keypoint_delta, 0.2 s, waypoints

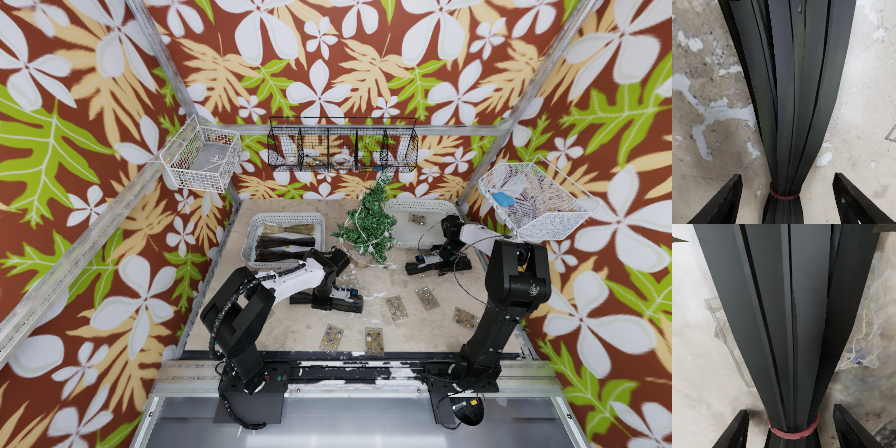R 413 786 414, 0 100 -2, -10 2 99, 62. L -40 768 276, 0 100 1, -12 1 -99, 62. Camera 800, 0 78 63, 100 0 0

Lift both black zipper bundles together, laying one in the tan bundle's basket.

R499514501504501497501499506 L497525502499499502498501493
